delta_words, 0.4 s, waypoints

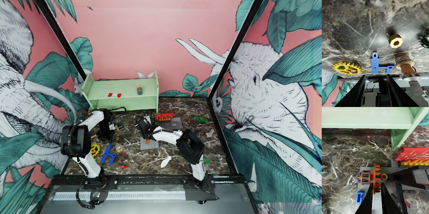R -82 795 467, -9 68 73, 99 0 12, 14. L -360 819 344, -4 93 -37, 99 -2 -15, 44. Camera 891, 2 77 63, 100 -2 0

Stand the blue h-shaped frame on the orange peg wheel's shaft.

R right 0 tipaway 0 close 14 L left 2 down 9 away 1 tipnear 1 tipleft 1 open 1
